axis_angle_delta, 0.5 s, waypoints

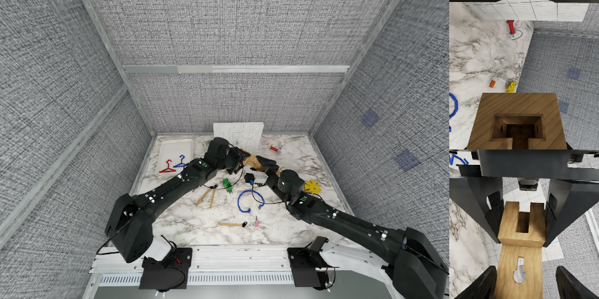R 319 -70 249, 86 49 -15, 32 -28 90, 64. L 341 -28 249, 43 -79 -44, 28 -35 90, 52. Camera -57 67 796, 64 0 -77, 0 -100 0

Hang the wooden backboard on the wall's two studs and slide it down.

right position: -2.5 2.3 10.3; rotation: 0.62 0.72 0.31 13.4; gripper: 6.5
left position: 6.4 3.0 -0.5; rotation: 0.83 -0.54 0.17 45.2; gripper: 1.1
